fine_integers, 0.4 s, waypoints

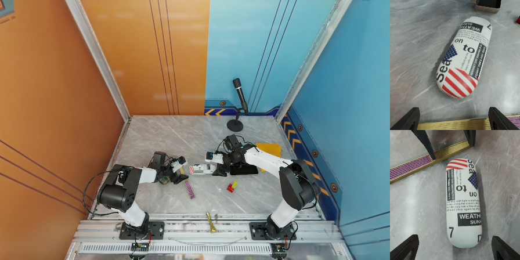R 288 -46 84, 6 60 -80, 100 -5 3, 82. L 290 121 32, 29 -77 -57, -93 -36 1, 77. Camera -133 54 880, 65 1 -76, 0 -100 0
28806,-4566,8395,-19038,-18375,-6657,8242,28954,12112,3191,19819,-13496,10287,7712

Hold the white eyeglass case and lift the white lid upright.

29973,-3313,9192,-18576,-18289,-7531,8302,29269,12230,3712,19767,-13343,10455,7788
